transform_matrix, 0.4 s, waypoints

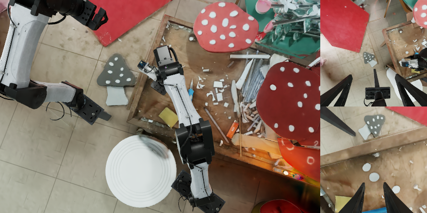R 270 77 40, -2 17 -98, 100 6 -1, 41. L 275 349 309, 44 -2 -90, -1 -100 2, 95. Camera 72 -66 1010, 12 9 -99, 60 -80 0
right matrix: -0.055 0.998 -0.019 0.270 0.983 0.057 0.173 0.077 0.174 -0.009 -0.985 0.040; gripper: 0.041
left matrix: 0.897 -0.012 0.441 0.275 -0.002 -1.000 -0.024 0.349 0.441 0.021 -0.897 0.309; gripper: 0.095

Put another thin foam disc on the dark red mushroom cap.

right matrix: -0.053 0.998 -0.023 0.270 0.985 0.056 0.165 0.076 0.166 -0.014 -0.986 0.012
left matrix: 0.897 -0.013 0.441 0.275 -0.002 -1.000 -0.024 0.349 0.441 0.021 -0.897 0.309
